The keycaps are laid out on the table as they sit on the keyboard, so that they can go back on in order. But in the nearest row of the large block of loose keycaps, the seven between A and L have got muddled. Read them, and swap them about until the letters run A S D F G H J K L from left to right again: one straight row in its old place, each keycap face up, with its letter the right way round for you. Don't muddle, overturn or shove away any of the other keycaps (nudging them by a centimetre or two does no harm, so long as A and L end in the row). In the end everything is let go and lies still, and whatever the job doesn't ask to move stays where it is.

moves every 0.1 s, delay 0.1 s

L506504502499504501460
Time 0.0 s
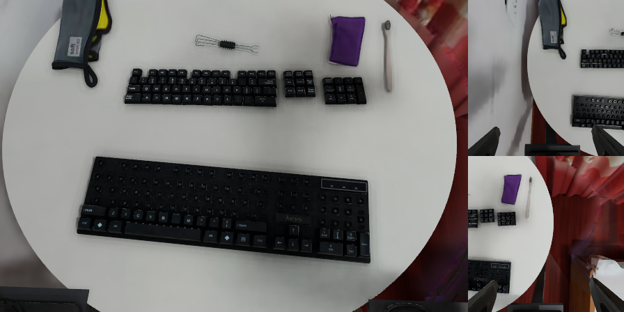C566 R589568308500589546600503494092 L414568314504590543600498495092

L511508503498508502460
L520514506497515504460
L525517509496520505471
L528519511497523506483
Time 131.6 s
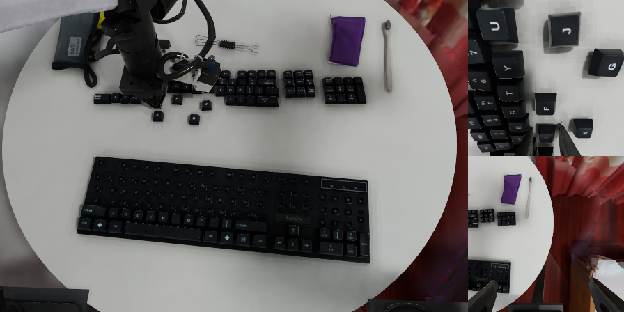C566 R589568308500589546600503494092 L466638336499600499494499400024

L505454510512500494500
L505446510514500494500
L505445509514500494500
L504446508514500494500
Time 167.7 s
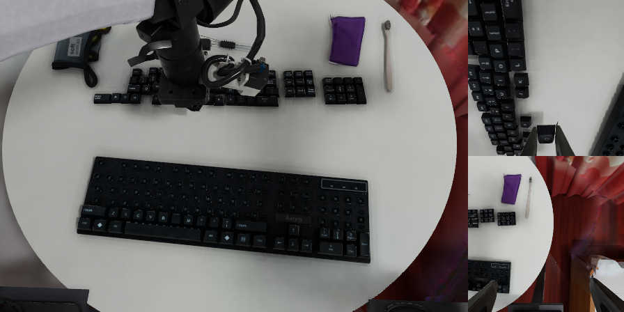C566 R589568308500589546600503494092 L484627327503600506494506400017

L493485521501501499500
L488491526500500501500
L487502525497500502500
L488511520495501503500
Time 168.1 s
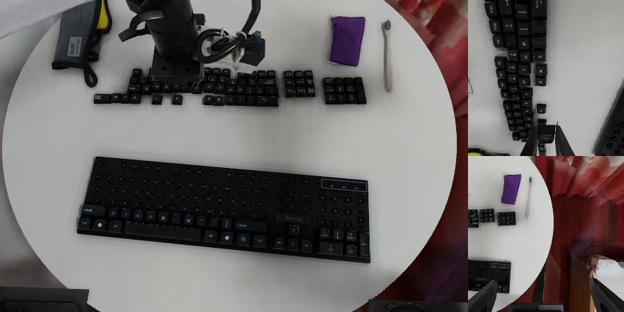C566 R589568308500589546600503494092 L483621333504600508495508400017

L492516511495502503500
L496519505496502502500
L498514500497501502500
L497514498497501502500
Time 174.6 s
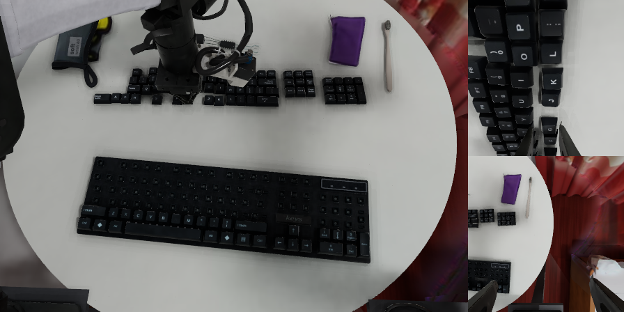C566 R589568308500589546600503494092 L480634337501600502494503400024

L504442505513500492500
L497451503511500494500
L490457502509500495500
L482470501506500498500
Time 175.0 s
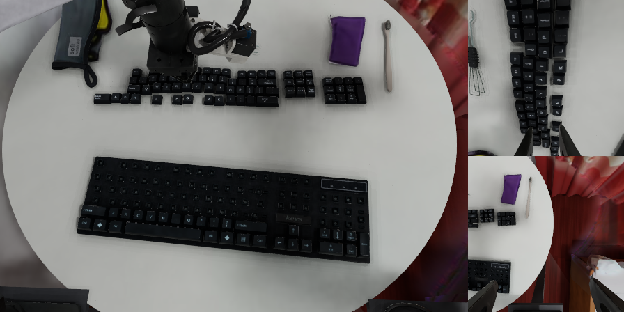C566 R589568308500589546600503494092 L481622339507599512494512401024

L476480500504500499500
L472490499502501501500
L471494499501501501500
L471496499501502501500
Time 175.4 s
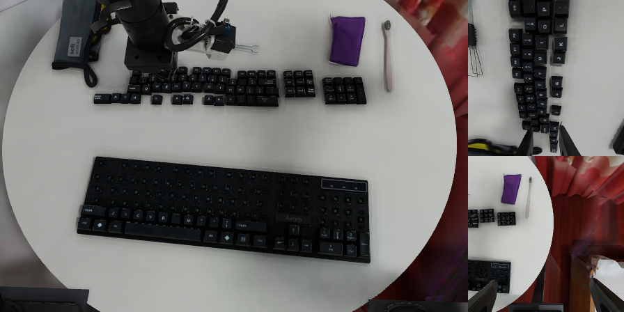C566 R589568308500589546600503494092 L473622339505599511495511401024

L471496499501502501500
L473495499501502501500
L475494499501502501500
L479491500502502501500
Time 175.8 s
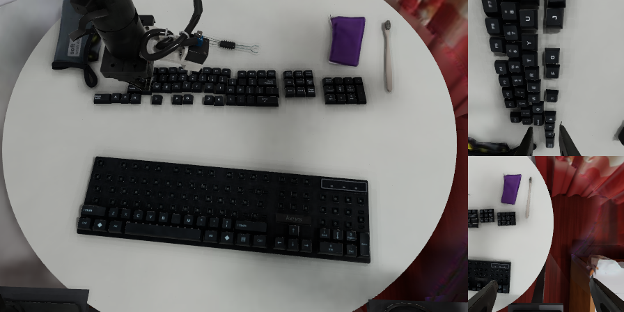C566 R589568308500589546600503494092 L462627338502600505495505400024

L482489500502502500500
L489491501502502500500
L494495500501502500500
L499498499500501500500
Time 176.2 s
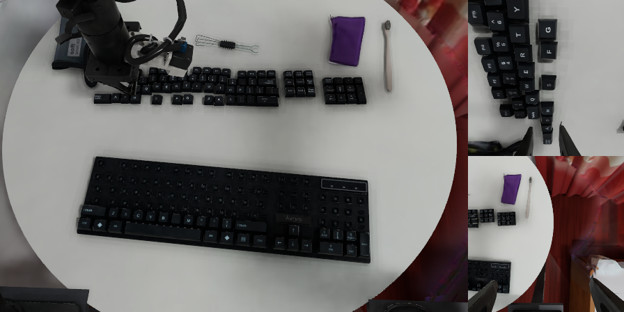C566 R589568308500589546600503494092 L457629337500600502495502400024

L499502499499501501500
L499502499
L499505499
L499507498498500501500
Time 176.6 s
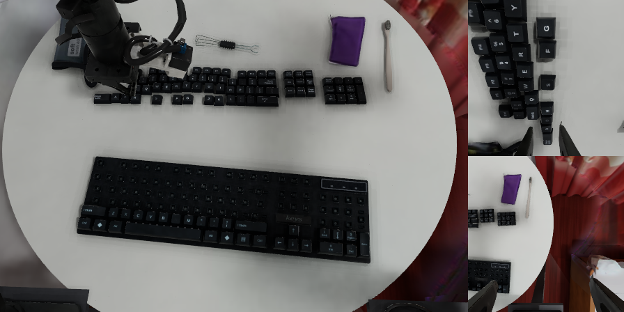C566 R589568308500589546600503494092 L456630337500600502494502400024

L499508498
L499508498498500501500
L499507498498500501500
L499506499
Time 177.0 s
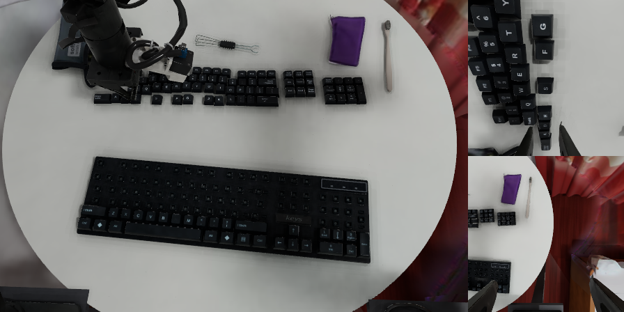C566 R589568308500589546600503494092 L456632337499600500494500400024

L499505499
L499504499
L499503499
L499503499
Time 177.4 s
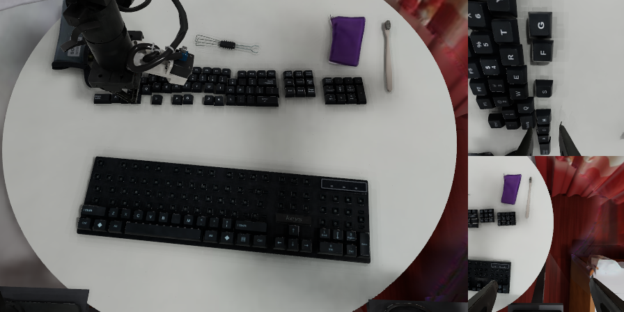C566 R589568308500589546600503494092 L456633336499600499494499400024

hold
hold
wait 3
L500503500
L500506500
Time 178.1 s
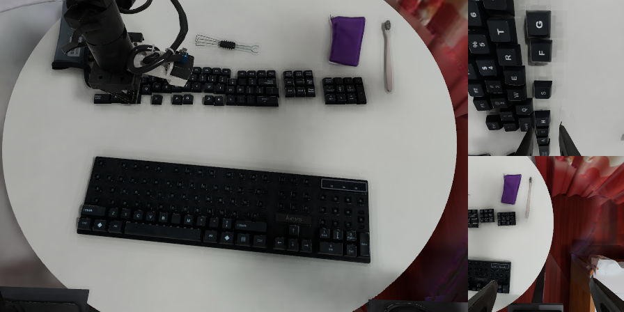C566 R589568308500589546600503494092 L456634336499600499494499400024

L500505500
L499504499
hold
hold
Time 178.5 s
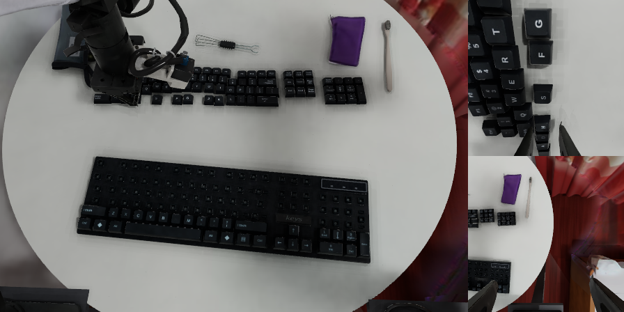C566 R589568308500589546600503494092 L456636336499600499494499400024

L500500501
hold
L500500501
hold
L500502501
L500503501
L500505500
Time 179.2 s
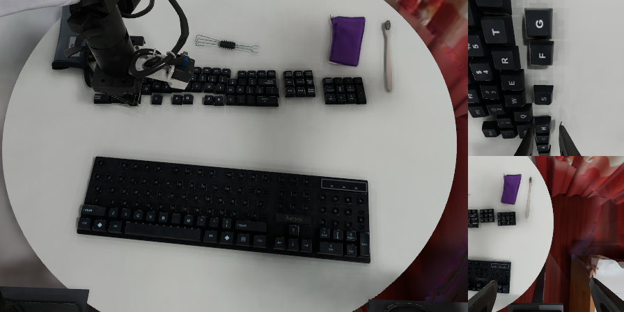C566 R589568308500589546600503494092 L456636336499600499494499400024

L499506498
L499504498
L499504498
L499504498
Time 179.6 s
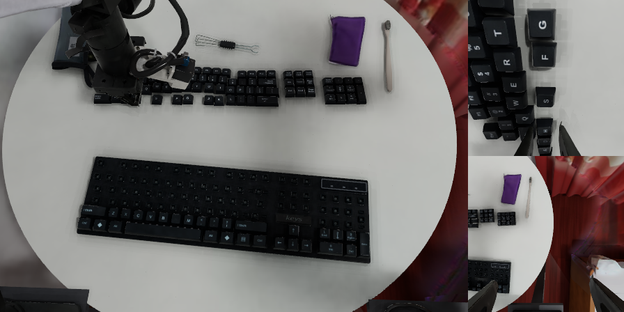C566 R589568308500589546600503494092 L456637337499600500494500400024

L499504498
L499504498
L499504498
L499504498
L499504498
L499503498
L499503498
L499504498
L499504498
L499504498
L501496503502500500500
L503488508505500499500
L503483509506500498500
L504478510508500498500
L504470510509500497500
L504462510511500496500
L504452510513500496500
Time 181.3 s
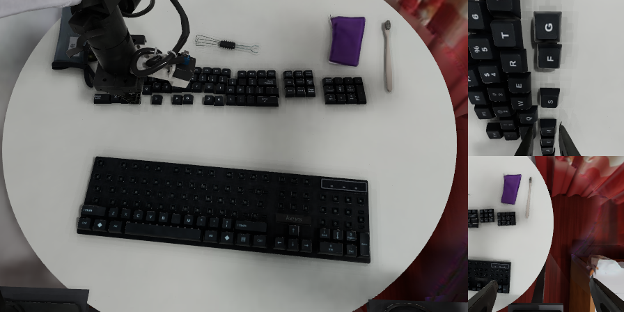C566 R589568308500589546600503494092 L457636338500600502494502400024

L504445510514500495500
L503454508512500496500
L502465506509500497500
L500480499501500500500
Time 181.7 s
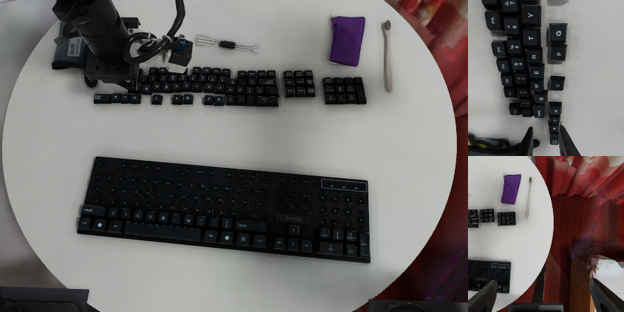C566 R589568308500589546600503494092 L457628339503600509494509401024

L498490492495500502500
L498495495495500502500
L501500503498500501500
L502503505499500501500
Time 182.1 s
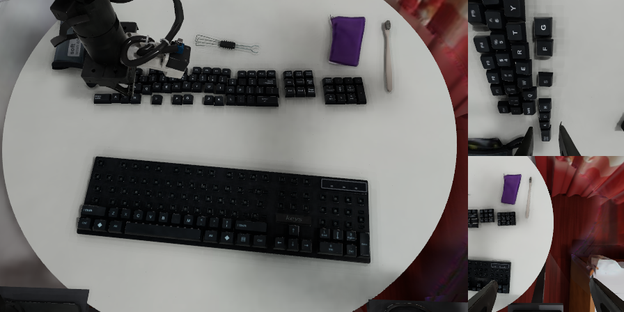C566 R589568308500589546600503494092 L456629336501600503494503400024

L502501505499500501500
L502496505
L502495506
L502494506502500500500
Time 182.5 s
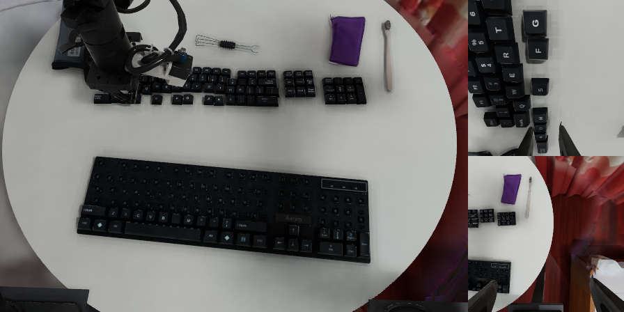C566 R589568308500589546600503494092 L456633335499600499494499400024

L502495505
L502497504500500500500
L502498504
L502497505
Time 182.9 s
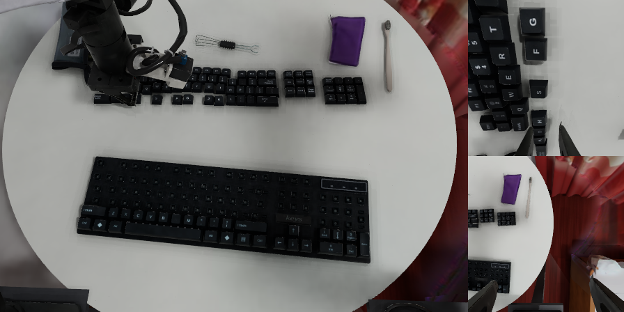C566 R589568308500589546600503494092 L456635335498600497494497400024

L502495505
L502494505
L502495505
L502495505
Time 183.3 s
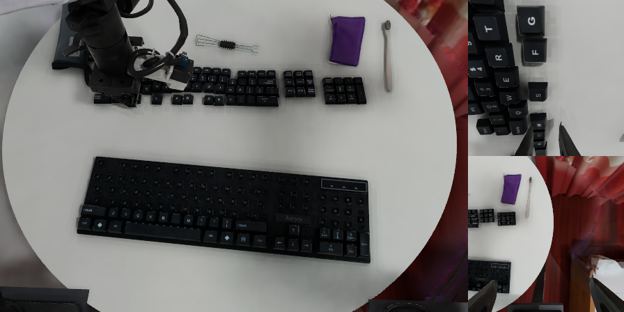C566 R589568308500589546600503494092 L456635335498600497494497400024

L502495504
L501495504
L501495504
L502494504
L502495504
L502495504
L501495504
L502495504
L501495503
L501496502
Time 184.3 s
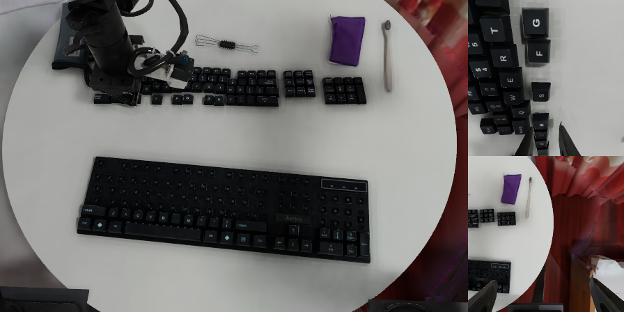C566 R589568308500589546600503494092 L456635336499600498494498400024

L500498501
L500498500
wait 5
L500501499
L500504499
L500504499
L500504499
L499505498
L500505498
L499505498
L499506496
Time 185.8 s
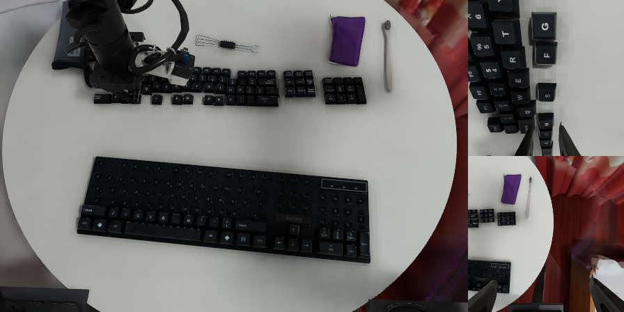C566 R589568308500589546600503494092 L456635337499600500494500400024

L499505496
L499504497
L499504498
L500505499
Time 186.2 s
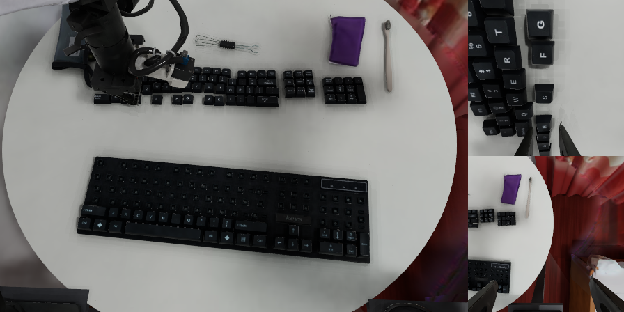C566 R589568308500589546600503494092 L456636336499600499494499400024

L500506499
L500506500
L500505499
L500504499
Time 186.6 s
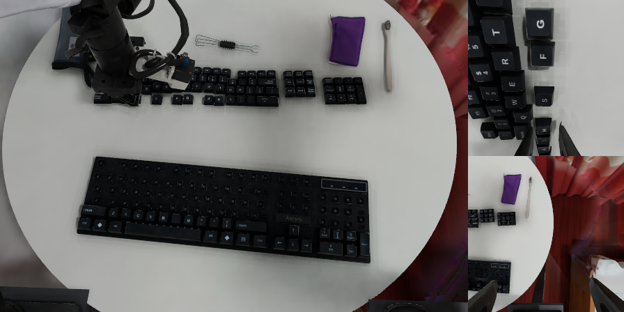C566 R589568308500589546600503494092 L456636336499600499494499400024

L500504499
L500504499
L500504499
L500504499
L500504499
L500503499
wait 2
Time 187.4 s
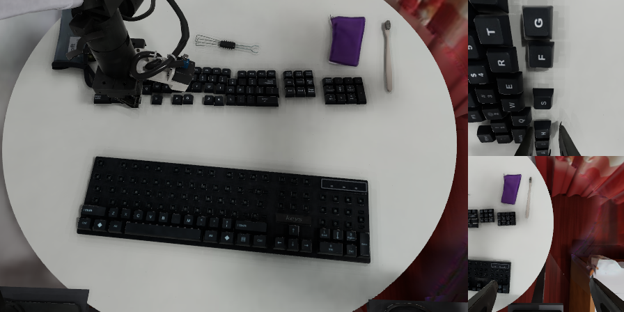C566 R589568308500589546600503494092 L456637336499600499494499400024

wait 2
L500500500499500501495
L500500500499501501495
L500499501500501500494
L500497502501500500494
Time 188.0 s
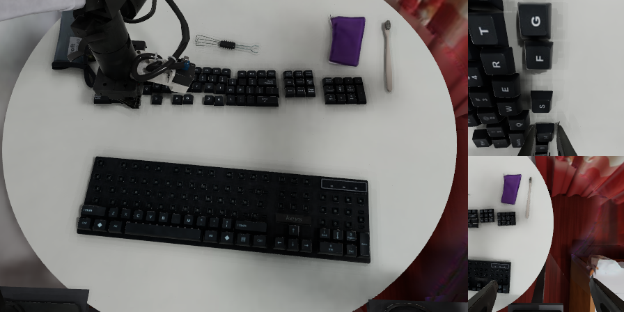C566 R589568308500589546600503494092 L456638336499600498494498400019

L500496501501500500494
L500496501501500500494
L500496502501500500495
L500496502501500500495
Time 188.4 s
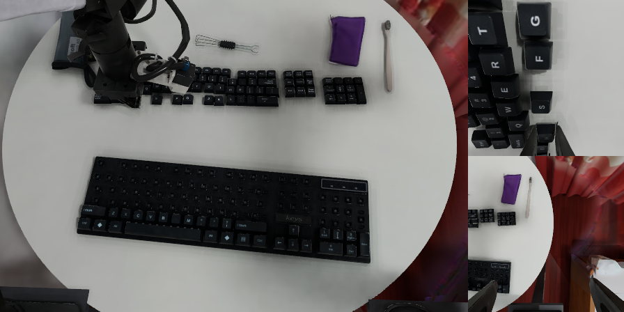C566 R589568308500589546600503494092 L456639336498600498494498400017

L501493503502500500507
L501490504503500499500
L502485506505500499500
L502479507506500498500
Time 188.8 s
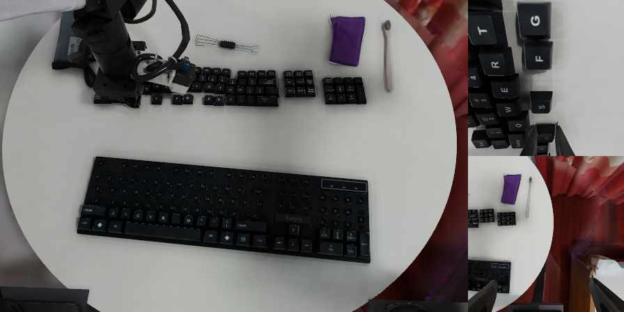C566 R589568308500589546600503494092 L456638336498600498494498400017

L502471508508500497500
L503462509510500496500
L503457509511500496500
L503455508511500496500
L503465506508500497500
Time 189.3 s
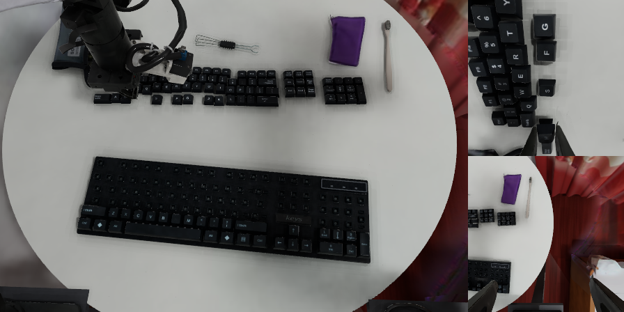C566 R589568308500589546600503494092 L456632337501600504494504400017

L502473505506500498500
L510480503504500499500
L518482502503500499500
L529483503503500498500
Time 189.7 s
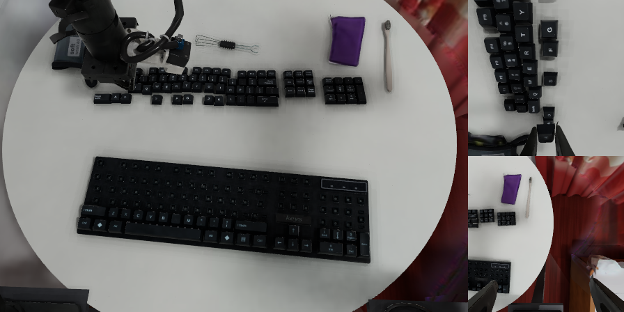C566 R589568308500589546600503494092 L457626338502600506494506400017

L538488502
L542495501499498499500
L543501499497497500500
L542505499497496500500
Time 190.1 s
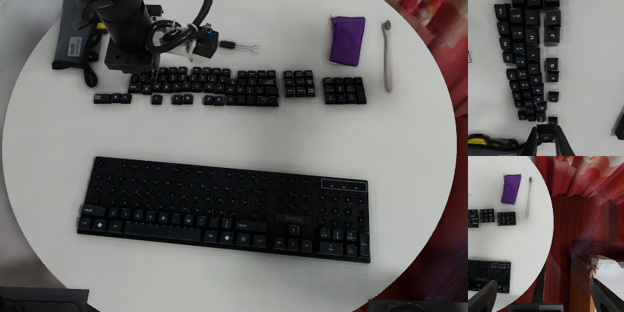C566 R589568308500589546600503494092 L469622338503600508491508401017

L541504499497496500500
L535503500497496500500
L530504500498496501500
L518510500497496501500
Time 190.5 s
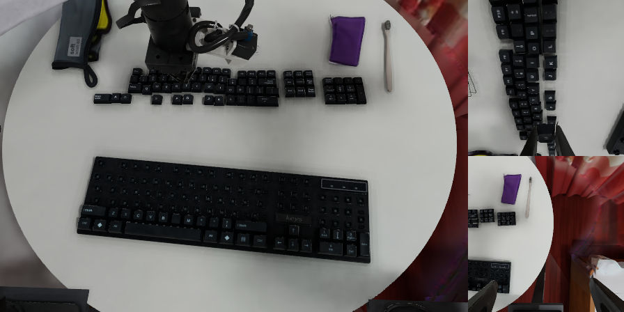C566 R589568308500589546600503494092 L481622337502600505491505401017

L510516499497497502500
L503514499497497501500
L502513499498498501500
L501512499498498501500
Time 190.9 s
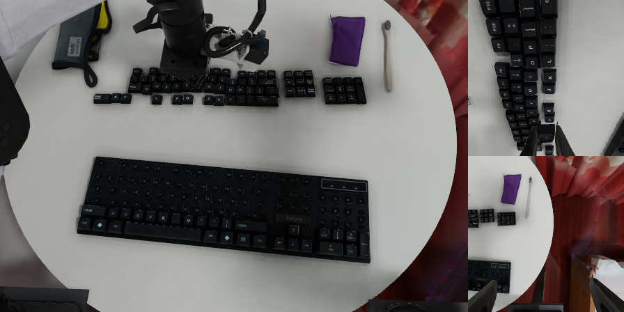C566 R589568308500589546600503494092 L484625337500600502492502400017

L501513498497498502500
L501515498497498502500
L501516498497498502500
L501512498
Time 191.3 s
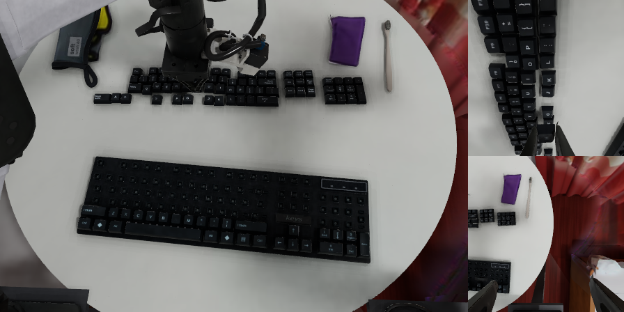C566 R589568308500589546600503494092 L484628336499600500493500400017

L501511499
L501512498
L501513498
L500515497
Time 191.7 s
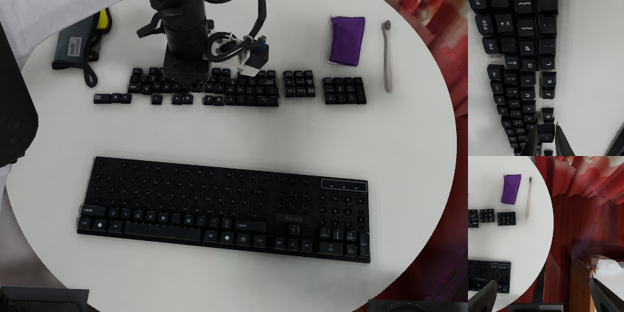C566 R589568308500589546600503494092 L484628337499600501493501400017

L499515496497499502500
L499514496497499502500
L500513496497499502500
L500511496
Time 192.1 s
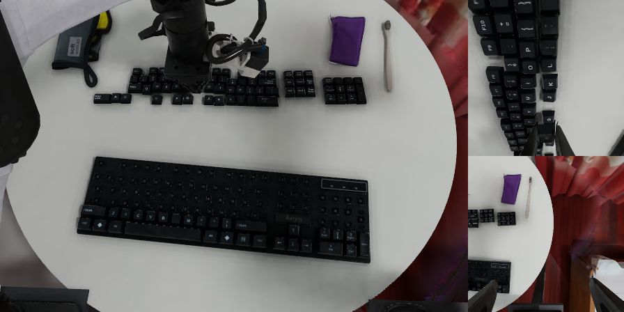C566 R589568308500589546600503494092 L484630337499600500493500400017

L500510497
L500509497
L500508497
L500505498
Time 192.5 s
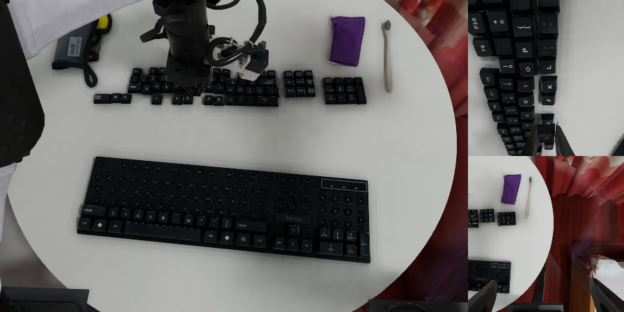C566 R589568308500589546600503494092 L484631336498600499493499400017

L500503498
L500502498
L500502498
L500502499
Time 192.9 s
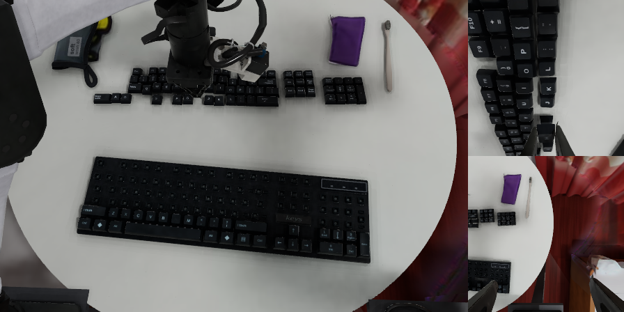C566 R589568308500589546600503494092 L484632336498600499494498400017

hold
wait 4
L500502500
L499505500
L500507500
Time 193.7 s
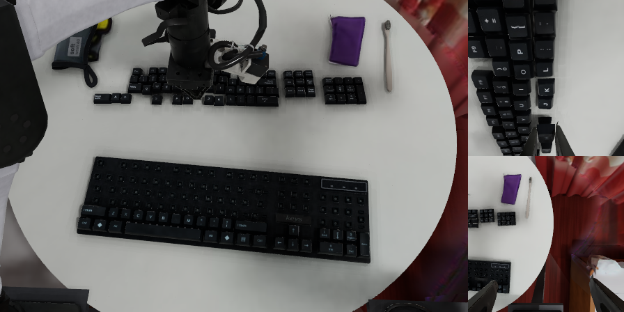C566 R589568308500589546600503494092 L484633336497600498494498400017

L500506500
L500504501
L500503501
hold
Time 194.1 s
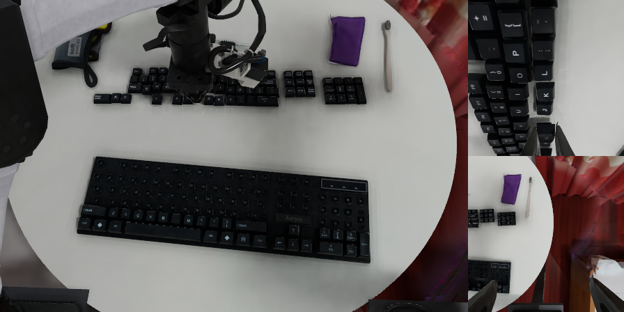C566 R589568308500589546600503494092 L484635335497600498494498400017

hold
hold
L500501501
hold
hold
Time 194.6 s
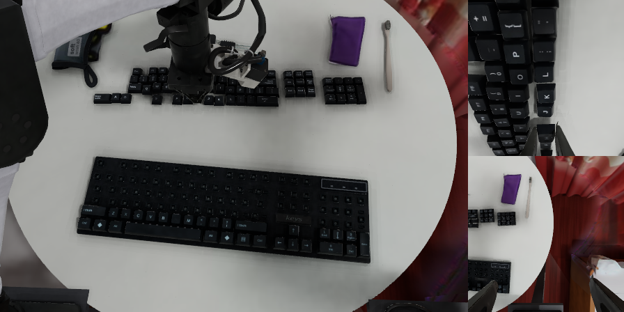C566 R589568308500589546600503494092 L484635336497600498494498400017

L500502500
L500504500
L500506500
L500506500
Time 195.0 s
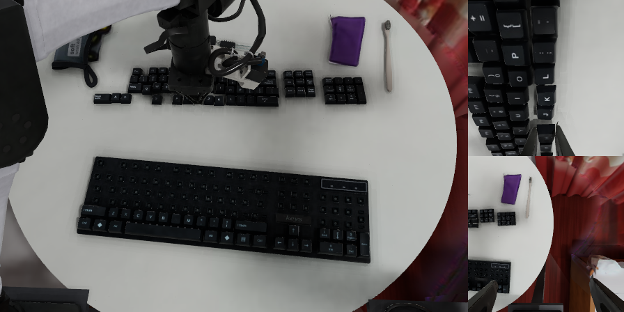C566 R589568308500589546600503494092 L484636336498600498494498400017

L500507500
L500507500
L500504500
L500502500
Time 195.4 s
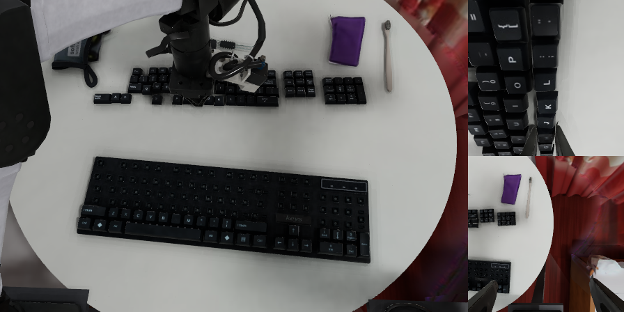C566 R589568308500589546600503494092 L484638336498600498494498400017

hold
hold
L500500500500500500514
L500500500500500500507
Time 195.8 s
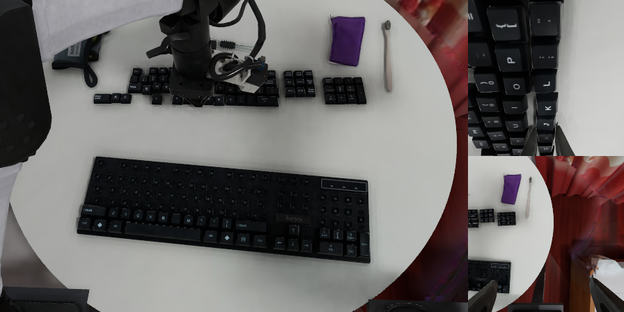C566 R589568308500589546600503494092 L484639336497600498494498400019

hold
hold
hold
hold
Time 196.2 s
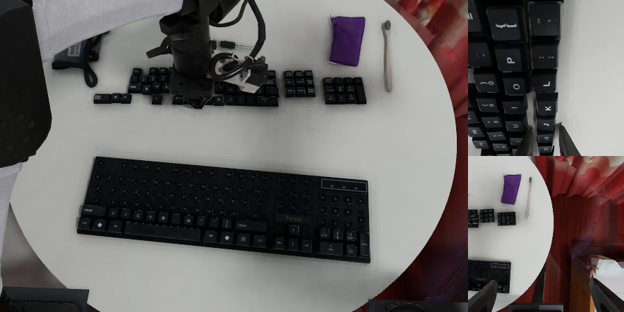C566 R589568308500589546600503494092 L484639336497600498494498400024

hold
L501497501501500499500
L501493502502500498500
L502487503503500498500
L502481503504500497500
L504472505506500496500
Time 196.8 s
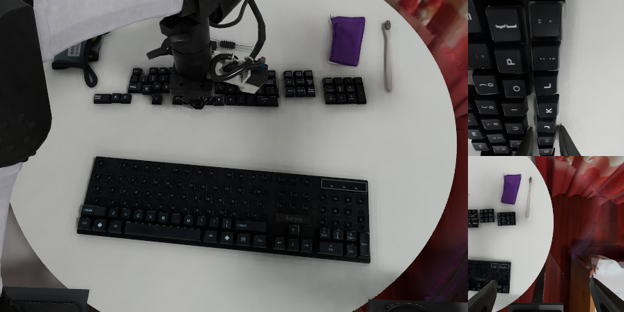C566 R589568308500589546600503494092 L484639336498600498494498400024

L504463506508500494500
L505451508511500492500
L506440508513500491500
L506436508513500491500
L505438506513500491500
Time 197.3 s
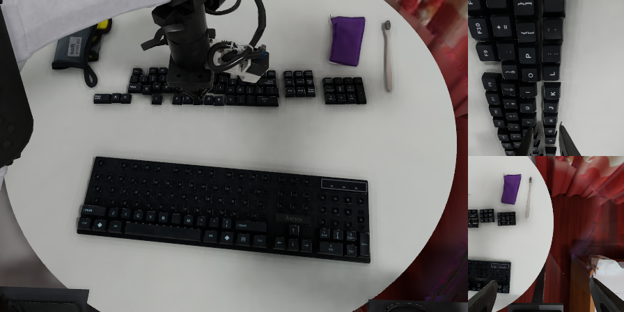C566 R589568308500589546600503494092 L485631337502600505494505400024

L498446504511500492500
L491450503510500493500
L483461502508500495500
L478471502506500497500
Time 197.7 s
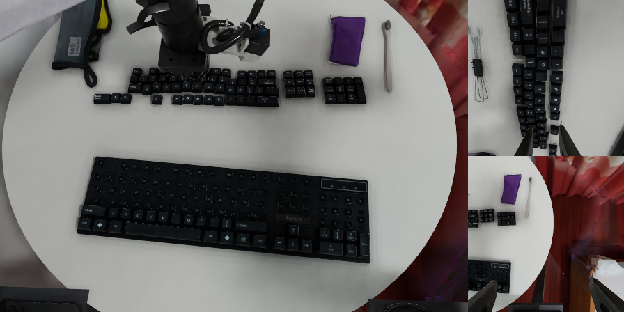C566 R589568308500589546600503494092 L485621338507599512494513401024

L471480503504500499500
L469485503504501499500
L468487503504502500500
L466488503503502500500
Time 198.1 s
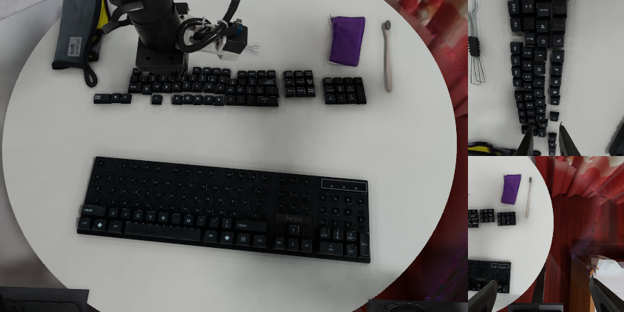C566 R589568308500589546600503494092 L478620338506599512496512401024

L466490503503502500500
L465492503502502501500
L467493502501502501500
L468493502502503501500
